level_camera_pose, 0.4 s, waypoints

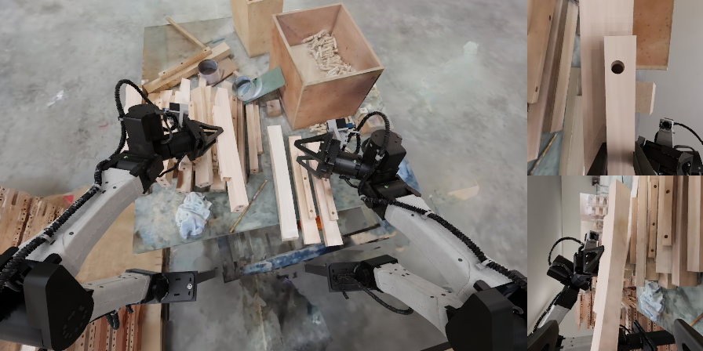R 105 505 258, -91 18 36, 21 98 4, 94. L -112 523 323, 75 39 53, 37 -92 15, 18. Camera 735, 2 93 36, 100 -2 0
R526626315409518536521598504094 L472631331575539553537408515018

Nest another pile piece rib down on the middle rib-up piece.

R521629313405510530511599499094 L482619328584513553515401501000
